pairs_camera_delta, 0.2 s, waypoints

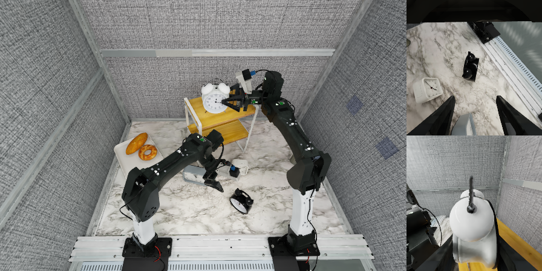R 84 -153 713, -100 -1 3, 3 -74 67, 55. L 91 195 737, 56 74 37, -51 66 -55, 72. Camera 880, 0 -64 -77

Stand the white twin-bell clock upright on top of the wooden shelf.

R: position x=-12 y=-12 z=+6 rotation rx=-1.1 ry=+0.7 rz=+3.5 grip=-40 | L: position x=+30 y=+28 z=+55 rotation rx=+0.6 ry=+7.5 rz=+10.1 grip=-1
